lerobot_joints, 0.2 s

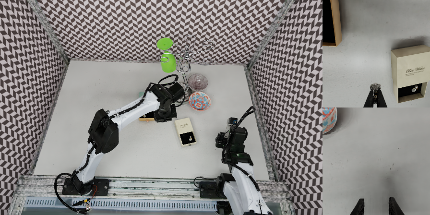R joints -5 44 16 -17 3 3, 242 -334 65, 68 -11 -72, -17 -99 0, 30. L joints -49 127 116 -70 3 -57, 301 -51 100, 5 -14 -99, 14 -98 15, 6. Camera -108 -13 962, 48 -1 -88, 2 -100 2
{"right_j1.pos": -4.6, "right_j2.pos": 43.8, "right_j3.pos": 15.9, "right_j4.pos": -17.2, "right_j5.pos": 2.9, "right_j6.pos": 3.5, "right_grip.pos": 32, "left_j1.pos": -48.9, "left_j2.pos": 127.0, "left_j3.pos": 115.9, "left_j4.pos": -70.3, "left_j5.pos": 2.6, "left_j6.pos": -57.3, "left_grip.pos": 7}

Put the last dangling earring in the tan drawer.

{"right_j1.pos": -4.6, "right_j2.pos": 43.8, "right_j3.pos": 15.9, "right_j4.pos": -17.2, "right_j5.pos": 2.9, "right_j6.pos": 3.5, "right_grip.pos": 32, "left_j1.pos": -43.8, "left_j2.pos": 123.3, "left_j3.pos": 113.5, "left_j4.pos": -68.2, "left_j5.pos": 3.4, "left_j6.pos": -49.6, "left_grip.pos": 4}
